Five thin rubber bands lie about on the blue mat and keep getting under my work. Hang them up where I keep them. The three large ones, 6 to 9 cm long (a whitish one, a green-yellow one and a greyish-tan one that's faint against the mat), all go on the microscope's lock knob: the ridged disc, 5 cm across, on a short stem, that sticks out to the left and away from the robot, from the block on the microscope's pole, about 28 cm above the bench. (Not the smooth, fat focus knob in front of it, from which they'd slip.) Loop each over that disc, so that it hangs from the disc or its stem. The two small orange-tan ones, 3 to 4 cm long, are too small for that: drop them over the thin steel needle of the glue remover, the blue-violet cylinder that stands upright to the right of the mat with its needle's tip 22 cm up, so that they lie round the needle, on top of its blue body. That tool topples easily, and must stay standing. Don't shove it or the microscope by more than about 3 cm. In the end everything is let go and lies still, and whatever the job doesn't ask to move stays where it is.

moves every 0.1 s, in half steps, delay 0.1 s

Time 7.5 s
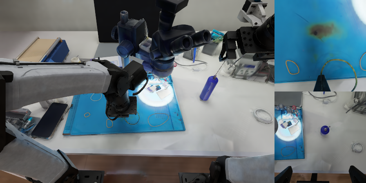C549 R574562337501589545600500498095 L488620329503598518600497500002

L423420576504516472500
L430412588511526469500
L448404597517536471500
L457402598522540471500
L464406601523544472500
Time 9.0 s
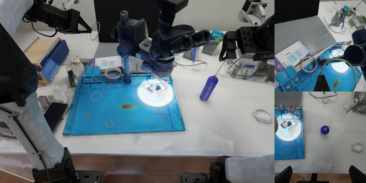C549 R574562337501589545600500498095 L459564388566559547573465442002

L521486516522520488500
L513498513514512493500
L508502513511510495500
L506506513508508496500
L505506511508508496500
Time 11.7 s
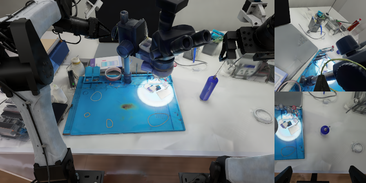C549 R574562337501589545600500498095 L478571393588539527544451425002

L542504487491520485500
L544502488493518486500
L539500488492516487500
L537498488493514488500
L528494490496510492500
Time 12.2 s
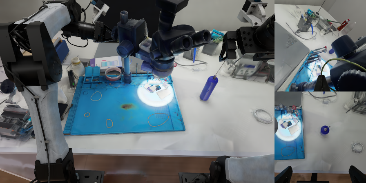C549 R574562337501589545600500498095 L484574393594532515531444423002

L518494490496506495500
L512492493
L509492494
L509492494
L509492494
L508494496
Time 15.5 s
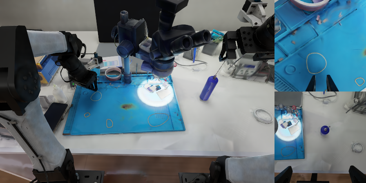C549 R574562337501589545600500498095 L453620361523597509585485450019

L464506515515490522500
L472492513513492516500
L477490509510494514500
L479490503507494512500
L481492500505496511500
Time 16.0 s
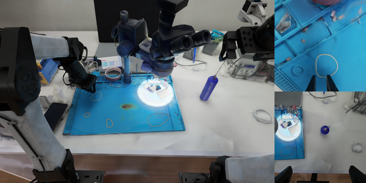C549 R574562337501589545600500498095 L450623362515598513588493453019

L484492499504496508500
L489496498503498507500
L491500499
L496502499
hold
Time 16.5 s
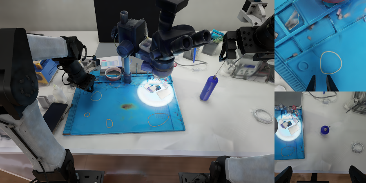C549 R574562337501589545600500498095 L448622362510598516589499454019

hold
hold
L506522509
L512544518499502497500
L512554515
L509560508
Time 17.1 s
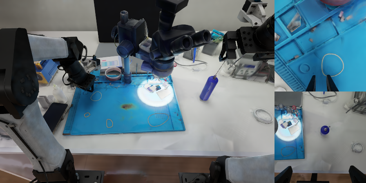C549 R574562337501589545600500498095 L448624364510598517589500454019

L508550503
L507540504
L508534503
L507534500
L508530496495502497495
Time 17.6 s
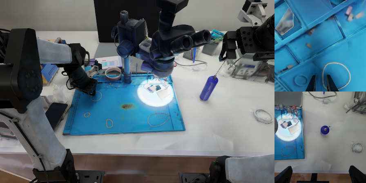C549 R574562337501589545600500498095 L448630364510598517589500454019

L508530496495502497495
L509528494495502497495
L510528492493502496495
L510528492493502496495
L513528492493502496500
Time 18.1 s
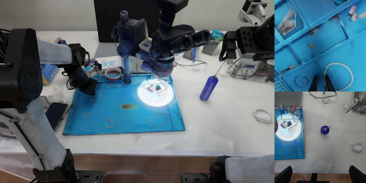C549 R574562337501589545600500498095 L447630365508598518589501454012

L514528490493502493495
L514528490493502493495
L517528489493502493495
L519528486491504492500
L519528486491504492500
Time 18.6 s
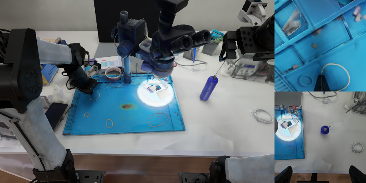C549 R574562337501589545600500498095 L447630365506598519589503454002

L520528487491504492500
L520528487491504492500
L519512489489504491500
L520496492491504492500
L520474492491504492500
L519452493491504492500
L513448492496502492500
L506450487497502493500
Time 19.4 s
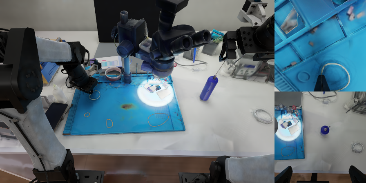C549 R574562337501589545600500498095 L447627364508598516589501454001

L507466483497502493500
L508478488496502495500
L507486497499502494500
L507488500
L507488504
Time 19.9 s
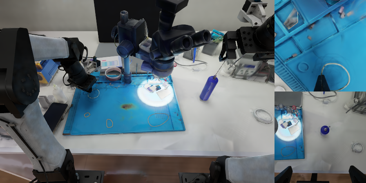C549 R574562337501589545600500498095 L448623362509598515589499454001

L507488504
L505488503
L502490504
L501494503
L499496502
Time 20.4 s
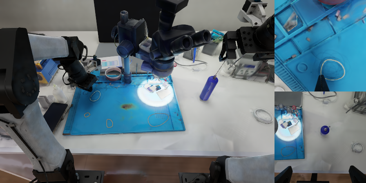C549 R574562337501589545600500498095 L449622363511598516588498453000

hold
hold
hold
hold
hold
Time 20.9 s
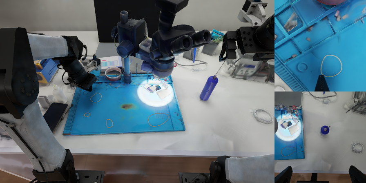C549 R574562337501589545600500498095 L449622363511598515588497453000

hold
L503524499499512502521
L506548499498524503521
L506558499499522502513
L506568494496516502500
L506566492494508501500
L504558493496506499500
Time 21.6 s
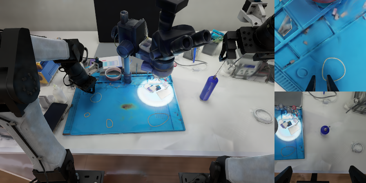C549 R574562337501589545600500498095 L449625363511598516584499445020

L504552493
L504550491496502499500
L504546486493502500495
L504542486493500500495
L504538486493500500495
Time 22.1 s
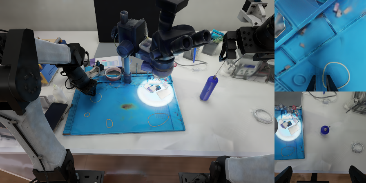C549 R574562337501589545600500498095 L449629363511598517583500444017

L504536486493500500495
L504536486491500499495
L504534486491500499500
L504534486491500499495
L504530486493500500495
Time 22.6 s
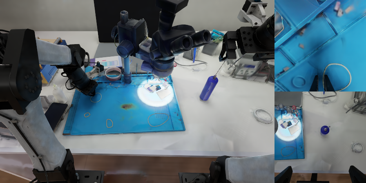C549 R574562337501589545600500498095 L449630363511598518583501444009

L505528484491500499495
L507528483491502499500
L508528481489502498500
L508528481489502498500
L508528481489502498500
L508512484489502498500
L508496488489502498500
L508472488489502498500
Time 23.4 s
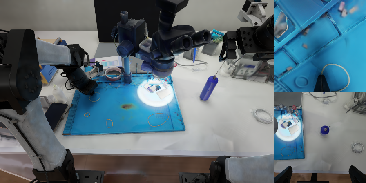C549 R574562337501589545600500498095 L448630364510598519583502445001

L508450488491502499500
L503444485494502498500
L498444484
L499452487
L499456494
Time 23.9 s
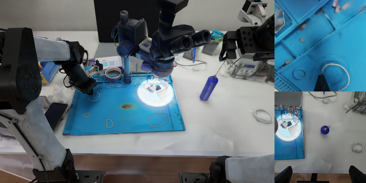C549 R574562337501589545600500498095 L448627361511599512583498444001

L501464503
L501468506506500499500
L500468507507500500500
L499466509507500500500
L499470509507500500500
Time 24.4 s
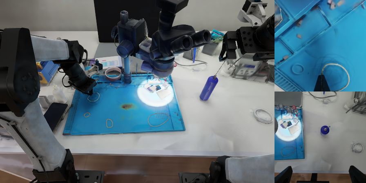C549 R574562337501589545600500498095 L448625360511599512583497444001

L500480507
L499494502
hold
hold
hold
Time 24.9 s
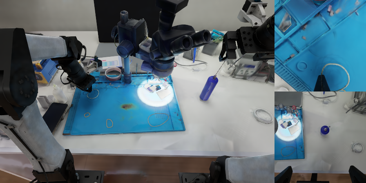C549 R574562337501589545600500498095 L448621361512598515583499444001

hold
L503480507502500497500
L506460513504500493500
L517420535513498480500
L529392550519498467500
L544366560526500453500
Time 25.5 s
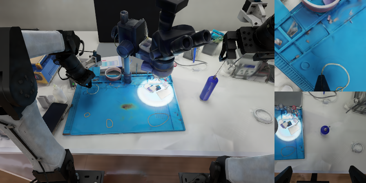C549 R574562337501589545600500498095 L449614365516597518583496444001

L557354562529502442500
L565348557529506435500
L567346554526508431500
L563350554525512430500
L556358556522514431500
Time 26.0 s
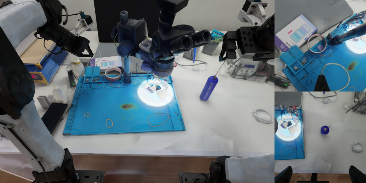C549 R574562337501589545600500498095 L457582379546579540578485440001

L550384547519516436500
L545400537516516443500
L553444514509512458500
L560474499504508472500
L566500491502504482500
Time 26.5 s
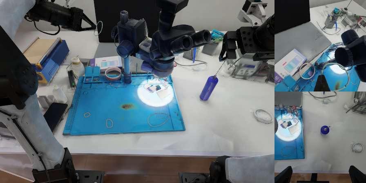C549 R574562337501589545600500498095 L464561387570554546567471432001

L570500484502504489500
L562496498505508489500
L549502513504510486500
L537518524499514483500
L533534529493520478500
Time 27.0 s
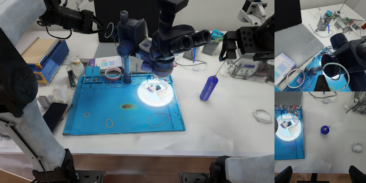C549 R574562337501589545600500498095 L474561384576549542562466429001

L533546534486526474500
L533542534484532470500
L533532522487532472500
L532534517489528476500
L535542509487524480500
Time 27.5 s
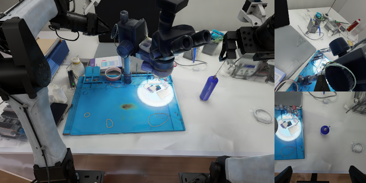C549 R574562337501589545600500498095 L478566391588539528545452424001

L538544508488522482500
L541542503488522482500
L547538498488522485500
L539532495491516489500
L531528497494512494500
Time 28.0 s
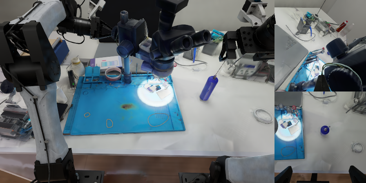C549 R574562337501589545600500498095 L482569392594530516531444423001

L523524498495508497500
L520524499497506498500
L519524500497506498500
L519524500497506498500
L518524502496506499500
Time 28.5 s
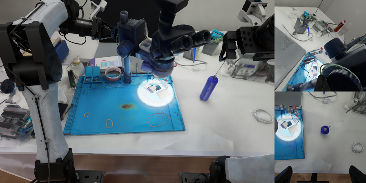C549 R574562337501589545600500498095 L483569391595529514528443423001

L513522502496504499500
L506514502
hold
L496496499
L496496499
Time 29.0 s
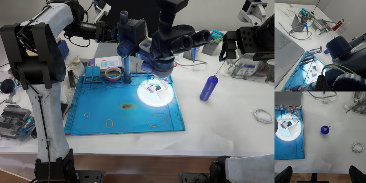C549 R574562337501589545600500498095 L486573391595528510526441423001

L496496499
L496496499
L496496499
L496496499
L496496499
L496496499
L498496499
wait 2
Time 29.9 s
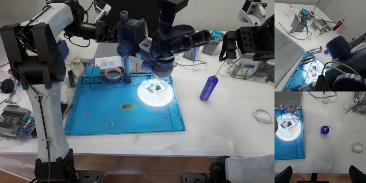C549 R574562337501589545600500498095 L486573391595528510526441423001

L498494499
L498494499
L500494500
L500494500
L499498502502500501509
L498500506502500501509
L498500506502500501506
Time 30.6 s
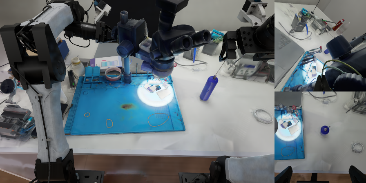C549 R574562337501589545600500498095 L486573391595528510526441423005

L498500506
L478494507
L458488508504500501500
L431470514521494519513
L413464512532486535513
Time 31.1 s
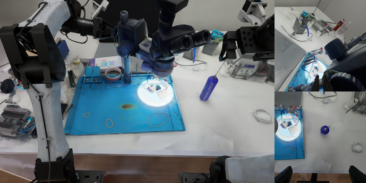C549 R574562337501589545600500498095 L483568393595529513527447420011

L434456466524476559507
L459446420516466578500
L499452370500462579500
L528460353495462573500
L540518359481462557500
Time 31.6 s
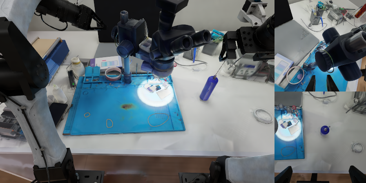C549 R574562337501589545600500498095 L475556377575559531554472421020

L534572379467458546500
L525610394459456540500
L525614401461458537500
L523612403468462534500
L521610403474462533500
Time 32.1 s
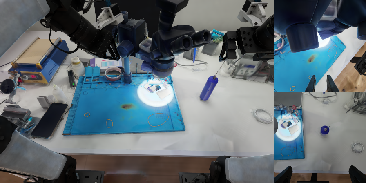C549 R574562337501589545600500498095 L487569344550583524572475435020

L519616410475462534500
L519620417477460535500
L526630431484454539500
L534636441490450541500
L559634484505438537500
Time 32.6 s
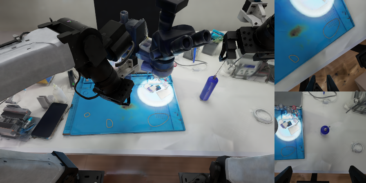C549 R574562337501589545600500498095 L493593319526596511584483449020

L580630524518428531500
L591614570529426517500
L588596592538430504500
L562568587537446495500
L542550574530460494500
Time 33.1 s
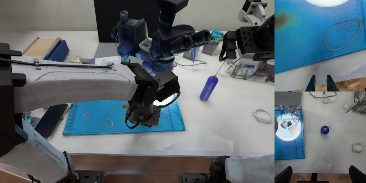C549 R574562337501589545600500498095 L508618320503598521598501479020

L525528550522476495500
L511518531514486500500
L501516517509492504500
L493516510506494509500
L490518508505496511500
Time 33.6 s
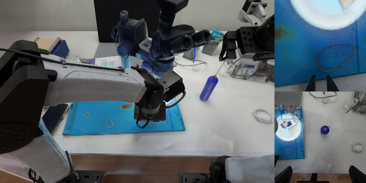C549 R574562337501589545600500498095 L513621326507595531600496491020

L490518508505496511500
L491516506503498509500
L493510503501498506500
L496504502
hold
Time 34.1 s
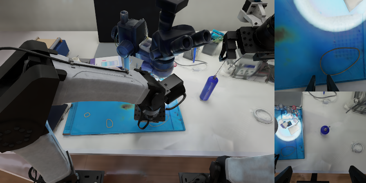C549 R574562337501589545600500498095 L512623327502595533600500493020

hold
hold
L500512507
L500524514
L500532522499498502500
L501536527
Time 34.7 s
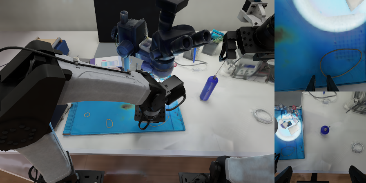C549 R574562337501589545600500498095 L512625328501595532600501493020

L501532524
L502530518
L503526509
L503524507
L501520506
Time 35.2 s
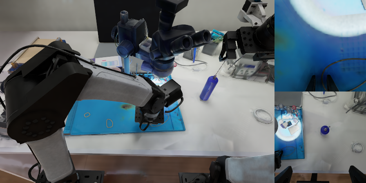C549 R574562337501589545600500498095 L512631330500595532600502495020

L501524506
L499526504499502497495
L498526503499502497495
L498526503499502497495
L501526503499502497495
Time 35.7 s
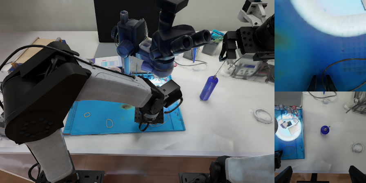C549 R574562337501589545600500498095 L512631330500594533600502495017

L501526503497502498495
L502526504497502498495
L503526502497502498495
L503526502497502498495
L506526502
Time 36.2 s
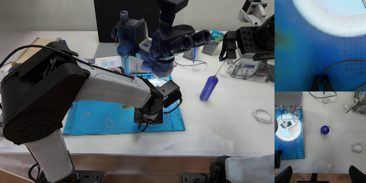C549 R574562337501589545600500498095 L511631330499594534600503495009

L508526503496502495500
L509526501496502495500
L509526501496502495500
L509526501496502495500
L509526501496502495500
L509526501496502495500
L509526501496502495500
L508526503496502495500
L509526501496502495500
L509526501496502495495
L509526501496502495495
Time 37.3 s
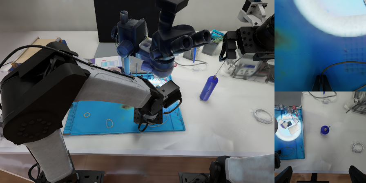C549 R574562337501589545600500498095 L511631331499594534600503495005

L511526502494502494500
L511526502494502494500
L511526502494502494500
L512510503494502494509
L516494505494502494500
L515472503494502494500
L515450503494502494500
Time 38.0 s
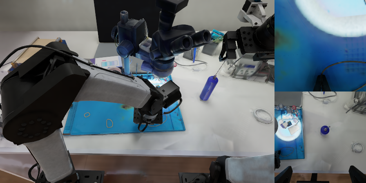C549 R574562337501589545600500498095 L511631331498594534600503495003

L514446490496502495500
L508448477496502495500
L501458477496502495500
L504466483497502493500
L506474492497500493500
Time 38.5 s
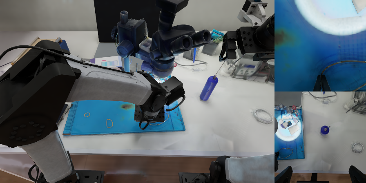C549 R574562337501589545600500498095 L511626329499594533600503494003

L508480496497500493500
L508480496497500493500
L509478497497500493500
L509480497500500493500
L510482499500500493500
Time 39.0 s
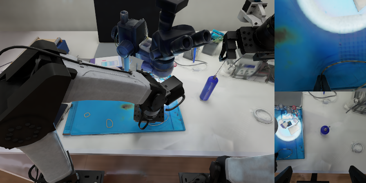C549 R574562337501589545600500498095 L511625329499595532600503495003

L507490500
L504498501
hold
hold
hold
